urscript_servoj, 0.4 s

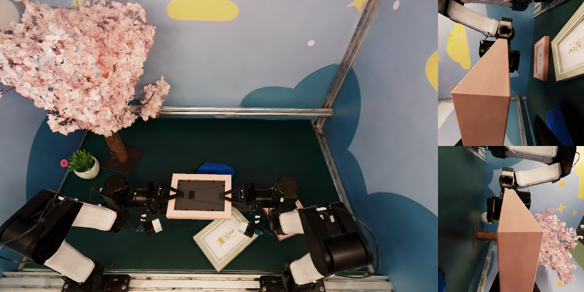R joints 12 86 18 74 -79 -90, 219 -92 193, 0 100 3, -10 -3 99, 19. L joints -20 92 21 73 69 88, 224 54 174, 1 -100 -1, -2 1 -100, 56. Camera -130 -75 868, 64 0 -77, 1 -100 0
servoj([0.2060, 1.5080, 0.3209, 1.2907, -1.3709, -1.5670]) # right
rq_move(204) # right
servoj([-0.3561, 1.6018, 0.3667, 1.2690, 1.2106, 1.5275]) # left
rq_move(102) # left

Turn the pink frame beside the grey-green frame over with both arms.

servoj([0.2054, 1.5135, 0.3204, 1.1539, -1.3709, -1.5954]) # right
rq_move(255) # right
servoj([-0.2251, 1.5105, 0.2679, 1.2930, 1.2394, 1.5160]) # left
rq_move(26) # left
